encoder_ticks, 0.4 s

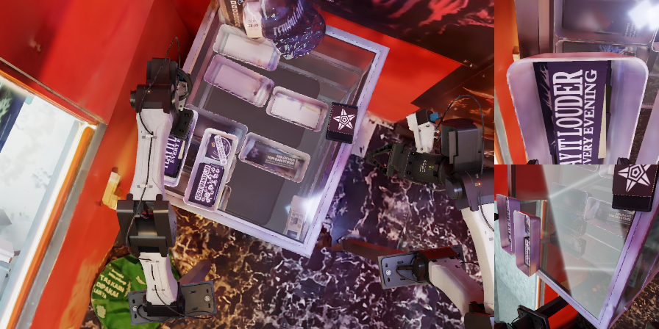R joints 1 70 64 -60 -37 27, 261 -205 212, 31 60 -74, -20 -72 -67, 87. L joints -9 129 114 -78 0 15, 418 243 79, -6 0 -100, -41 -91 2, 49. Camera 188 96 1333, 9 -1 -100, -14 -99 0
2058,2844,2773,1360,1631,2359,87,1945,3516,3341,1159,2049,2219,49

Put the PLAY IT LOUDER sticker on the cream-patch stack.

2058,2844,2773,1360,1631,2359,88,1989,3142,2969,1333,2101,2220,77
